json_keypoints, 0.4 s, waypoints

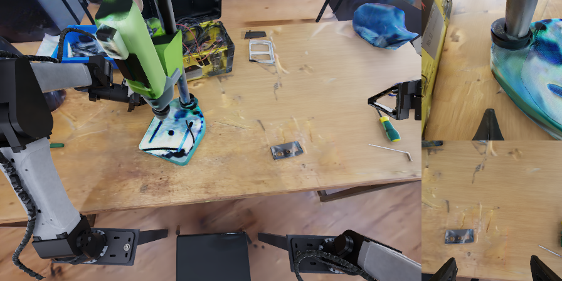R 306 -363 259, 58 15 -80, 24 -97 -1, 75. L 466 220 35, 19 -84 -51, -98 -18 -6, 0. Camera 61 -2 557, 43 2 -90, 3 -100 -1
{"right": {"points": [236.3, -380.8, 354.6, 295.3, -316.4, 259.5, 317.7, -408.6, 258.3]}, "left": {"points": [443.6, 321.2, 96.3, 456.0, 218.5, 34.7, 475.6, 222.1, 36.0]}}

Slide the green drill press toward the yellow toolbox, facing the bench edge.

{"right": {"points": [236.2, -380.7, 354.5, 294.9, -315.4, 259.4, 317.7, -409.2, 258.1]}, "left": {"points": [439.7, 315.4, 83.7, 447.3, 211.6, 23.1, 467.0, 215.1, 22.9]}}
